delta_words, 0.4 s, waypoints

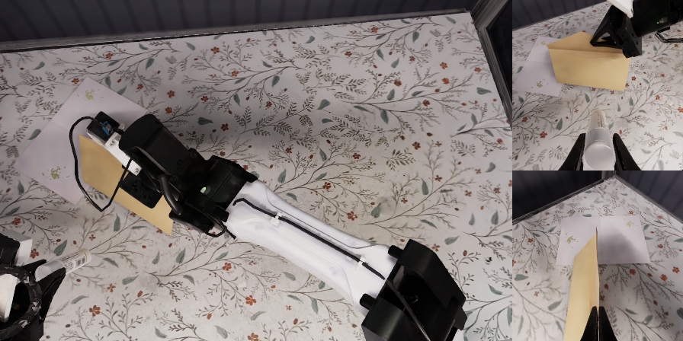R -200 618 238, -67 62 41, 52 -1 86, 2. L -268 543 52, 28 66 70, 93 0 -37, 25. Camera 765, 1 94 34, 100 -1 0

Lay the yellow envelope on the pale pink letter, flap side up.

R left 39 up 19 away 1 tipaway 1 cw 1 tipleft 3 close 2 L tipaway 0 close 13
